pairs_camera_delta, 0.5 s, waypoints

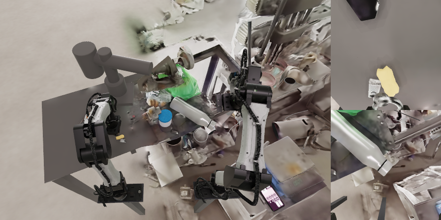R 266 -23 781, -1 9 100, 100 -4 2, 94. L -260 119 997, 3 58 81, 0 -81 58, 25. Camera 950, -2 -56 -83

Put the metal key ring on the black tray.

L: position x=-151 y=-29 z=+21 rotation rx=+1.7 ry=+7.2 rz=+12.1 grip=-5
